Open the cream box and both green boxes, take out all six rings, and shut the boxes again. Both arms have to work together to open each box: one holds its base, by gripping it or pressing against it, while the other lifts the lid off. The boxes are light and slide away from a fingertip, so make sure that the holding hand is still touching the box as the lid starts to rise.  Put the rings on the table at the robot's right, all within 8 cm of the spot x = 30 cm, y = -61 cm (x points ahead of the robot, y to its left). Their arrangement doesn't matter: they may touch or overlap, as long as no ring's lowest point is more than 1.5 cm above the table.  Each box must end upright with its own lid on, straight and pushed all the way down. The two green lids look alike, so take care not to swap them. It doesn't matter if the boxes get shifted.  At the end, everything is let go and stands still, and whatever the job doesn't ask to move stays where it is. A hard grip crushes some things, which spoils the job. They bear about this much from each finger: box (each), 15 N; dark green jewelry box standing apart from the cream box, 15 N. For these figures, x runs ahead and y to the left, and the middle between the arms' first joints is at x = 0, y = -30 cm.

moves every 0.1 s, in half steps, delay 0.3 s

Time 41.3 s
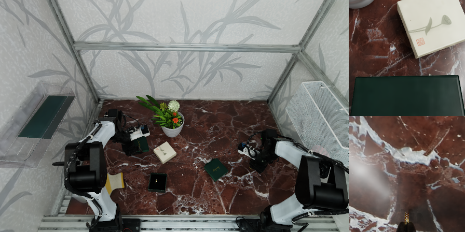C551 R601718345490599508568501573003 L461702366550585516531500405084

R500500500500500500513
hold
hold
hold
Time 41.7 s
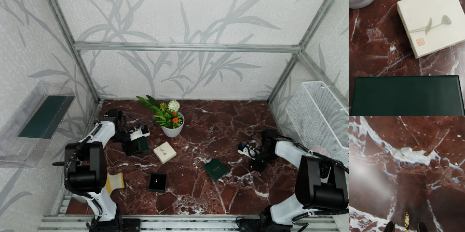C551 R601718345490599508568501573023 L461702366550585516531500405084

R497478489496502501500
R497458476489502501500
R479438479492514499500
R463420490499524497500
R428426490505534497500
R402442484506540495500
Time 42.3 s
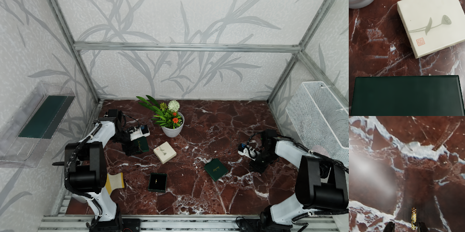C551 R601715342489599504569505572023 L461702366550585516531500405084

R385460474504544495500
R380470468502550494500
R379478464501554496500
R379480466503556497500
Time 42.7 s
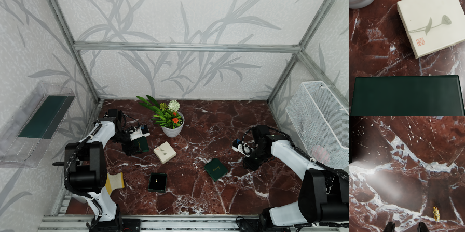C551 R585706341490599508576502565023 L461702366550585516531500405084

R377480471505558497500
R372480480507558498500
R371484484507558498500
R372488480507558498500
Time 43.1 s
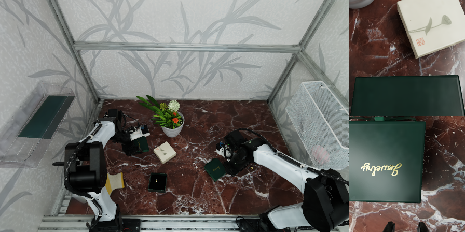C551 R562705333492599507585503553023 L461702366550585516531500405084

R372486480509556499500
R373486478509554499500
R373486478509554499500
R373488476509552497500
